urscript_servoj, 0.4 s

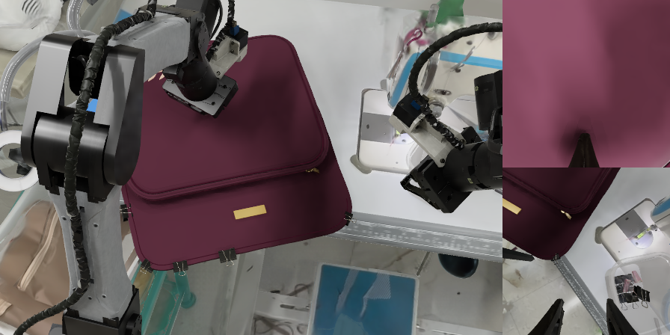R joints 15 73 51 -37 -18 -35, 291 -118 138, 40 42 -82, 80 -59 9, 42. L joints -4 108 77 -41 6 20, 414 202 73, 30 -13 -94, -42 -91 -1, 0. Camera -211 28 821, 57 10 -82, 17 -99 0
servoj([0.2667, 1.2828, 0.8926, -0.6385, -0.3084, -0.6128]) # right
rq_move(141) # right
servoj([-0.0743, 1.8792, 1.3450, -0.7211, 0.1109, 0.3415]) # left
rq_move(255) # left

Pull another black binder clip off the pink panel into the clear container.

servoj([0.4123, 1.4817, 0.7640, -0.4847, -0.3089, -0.7093]) # right
rq_move(145) # right
servoj([-0.0752, 1.8959, 1.3338, -0.6932, 0.1140, 0.3404]) # left
rq_move(254) # left
